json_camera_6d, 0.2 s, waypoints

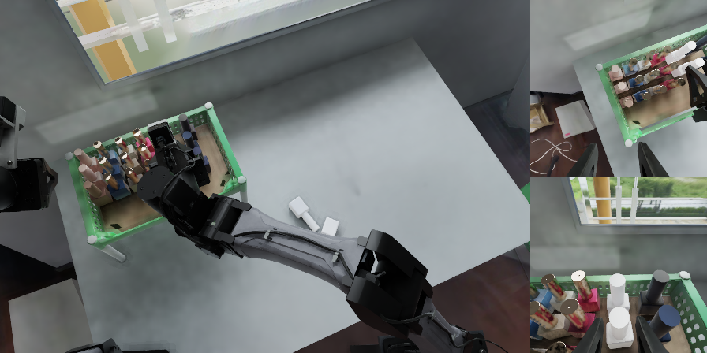R -180 -50 754, -35 -66 66, 93 -34 15, 32. L -338 4 597, 0 -11 99, 100 -5 0, 38. Camera 878, 0 -39 -92
{"right": {"position": [-0.180, -0.050, 0.754], "rotation": [-0.130, -0.665, -0.735, 0.927, -0.344, 0.148], "gripper": 0.032}, "left": {"position": [-0.338, 0.004, 0.597], "rotation": [-0.049, -0.992, -0.115, 0.999, -0.049, -0.003], "gripper": 0.038}}

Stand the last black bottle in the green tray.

{"right": {"position": [-0.162, -0.048, 0.696], "rotation": [-0.123, -0.671, -0.731, 0.927, -0.342, 0.157], "gripper": 0.032}, "left": {"position": [-0.338, 0.004, 0.597], "rotation": [-0.049, -0.992, -0.115, 0.999, -0.049, -0.004], "gripper": 0.037}}
